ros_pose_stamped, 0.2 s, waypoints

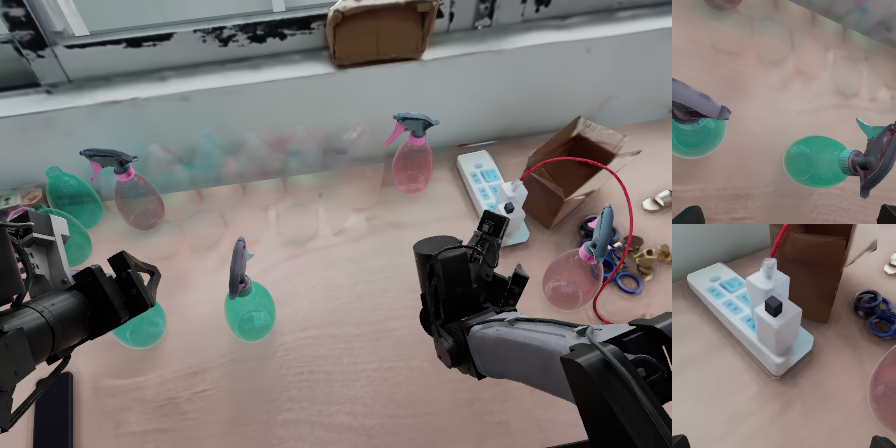R 362 -285 102, 66 -65 -38, -68 -73 6, 91. L 319 221 235, 68 -22 -70, 12 -91 40, 91. Camera 5 -9 713, 61 -7 -79, -16 -99 -4
right_pose: {position: {x: 0.3617, y: -0.2847, z: 0.1017}, orientation: {x: 0.779, y: -0.292, z: 0.506, w: 0.227}}
right_gripper: {position: 0.0907}
left_pose: {position: {x: 0.3189, y: 0.2207, z: 0.2351}, orientation: {x: 0.914, y: 0.129, z: 0.346, w: 0.171}}
left_gripper: {position: 0.0909}

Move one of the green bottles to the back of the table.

right_pose: {position: {x: 0.3178, y: -0.3076, z: 0.1093}, orientation: {x: 0.770, y: -0.315, z: 0.496, w: 0.249}}
right_gripper: {position: 0.0919}
left_pose: {position: {x: 0.3183, y: 0.2128, z: 0.2294}, orientation: {x: 0.905, y: 0.050, z: 0.382, w: 0.179}}
left_gripper: {position: 0.0920}
